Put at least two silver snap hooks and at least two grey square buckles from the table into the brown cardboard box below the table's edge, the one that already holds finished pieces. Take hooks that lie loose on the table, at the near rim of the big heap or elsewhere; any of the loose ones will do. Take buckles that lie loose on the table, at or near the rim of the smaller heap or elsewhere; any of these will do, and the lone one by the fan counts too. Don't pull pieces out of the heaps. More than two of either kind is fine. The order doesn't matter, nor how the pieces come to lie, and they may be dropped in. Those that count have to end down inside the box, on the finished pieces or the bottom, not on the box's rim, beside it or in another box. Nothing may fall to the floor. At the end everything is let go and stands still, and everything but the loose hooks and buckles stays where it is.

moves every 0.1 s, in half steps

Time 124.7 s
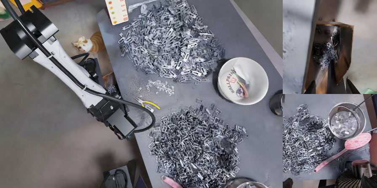C579 R557610197542590514528501404092 L479683270498600502418500443049

L512402511492490492540
L531368514484484483533
L546372547480482481522
L551390575482486481506
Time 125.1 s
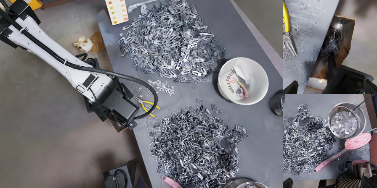C579 R557610197542590514528501404092 L482666279502600498427500432091

L551416602485494484500
L550430612487502484500
L546438611489510485500
L543442606490516483500
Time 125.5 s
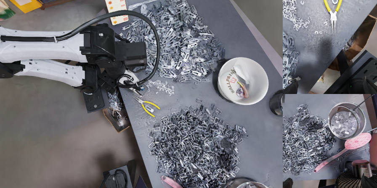C579 R557610197542590514528501404092 L488656300508599493439500421091

L540450586491520485500
L534458570493520488500
L524470537494520490500
L517474513499516489500
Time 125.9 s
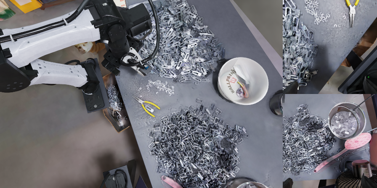C579 R557610197542590514528501404092 L492652311510599490436499423091

L513478499500512492500
L510480501500506494500
L510480501500504494500
L510480501500502494500
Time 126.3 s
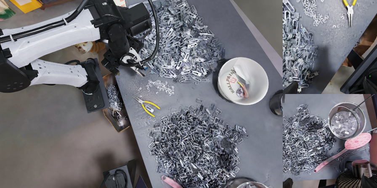C579 R557610197542590514528501404092 L492652311511599489433499426091

L510480501
L510480501
L510480502
L510480502
L510480502
L510480501
L510480501
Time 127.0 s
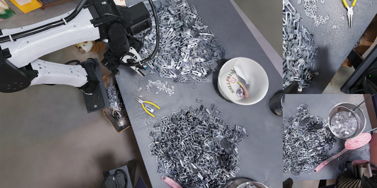C579 R557610197542590514528501404092 L492651311511599489433499426091

L508486502
L506488501
L506488501
L506488500
L506488500
L506488500
L506490500
L506490500
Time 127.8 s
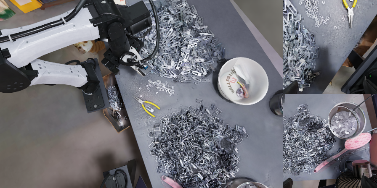C579 R557610197542590514528501404092 L493651311512599489433500426091

L504492499
L504492501
L504492501
L504492501
L504492501
L504492501
L504494501
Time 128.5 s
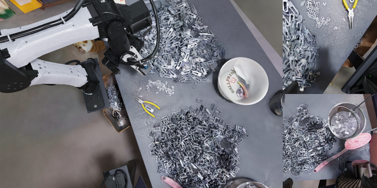C579 R557610197542590514528501404092 L493650311513599489433500426091

hold
hold
hold
hold
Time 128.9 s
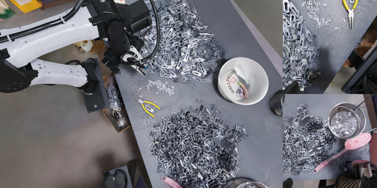C579 R557610197542590514528501404092 L493650311513598489433501426091

hold
hold
hold
hold
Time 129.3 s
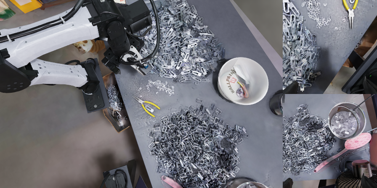C579 R557610197542590514528501404092 L493650311513598489433501426091

done
